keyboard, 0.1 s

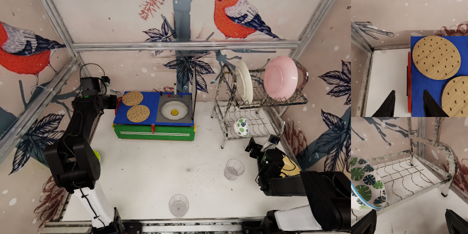R 423 687 402, 32 24 92, 94 7 -35, 90. L -329 566 582, 2 67 74, 100 2 -4, 37. Camera 797, -1 77 64, 100 1 0

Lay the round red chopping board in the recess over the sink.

L> f2 w1
